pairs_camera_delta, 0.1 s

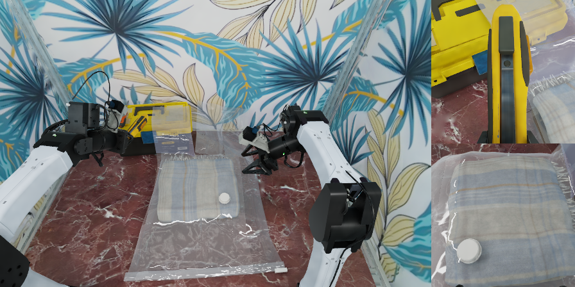R 95 59 722, -78 41 47, 3 -72 69, 65. L -288 -20 750, 24 -9 97, 95 23 -21, 25. Camera 798, 1 -68 -73

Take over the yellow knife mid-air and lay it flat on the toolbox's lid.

R: grip=-1 | L: position x=-7 y=-8 z=+1 rotation rx=+1.6 ry=-1.4 rz=-1.4 grip=-25
